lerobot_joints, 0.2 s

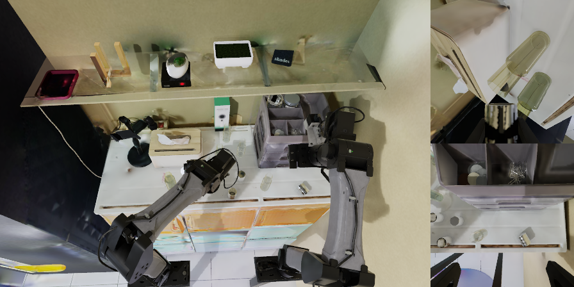R joints -13 75 99 -84 -7 -11, 274 -260 265, 50 1 -87, 0 -100 -1, 92. L joints -42 86 72 -63 -44 47, 303 111 137, 58 43 -69, -78 6 -62, 31. Camera -86 33 903, 55 -3 -84, -5 -100 0
{"right_j1.pos": -13.2, "right_j2.pos": 75.1, "right_j3.pos": 98.6, "right_j4.pos": -83.6, "right_j5.pos": -6.6, "right_j6.pos": -10.9, "right_grip.pos": 100, "left_j1.pos": -41.9, "left_j2.pos": 86.5, "left_j3.pos": 71.8, "left_j4.pos": -62.8, "left_j5.pos": -44.2, "left_j6.pos": 47.3, "left_grip.pos": 34}

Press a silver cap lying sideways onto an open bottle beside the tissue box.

{"right_j1.pos": -13.2, "right_j2.pos": 75.1, "right_j3.pos": 98.6, "right_j4.pos": -83.6, "right_j5.pos": -6.6, "right_j6.pos": -10.9, "right_grip.pos": 100, "left_j1.pos": -41.5, "left_j2.pos": 88.2, "left_j3.pos": 71.8, "left_j4.pos": -60.3, "left_j5.pos": -44.9, "left_j6.pos": 49.7, "left_grip.pos": 0}
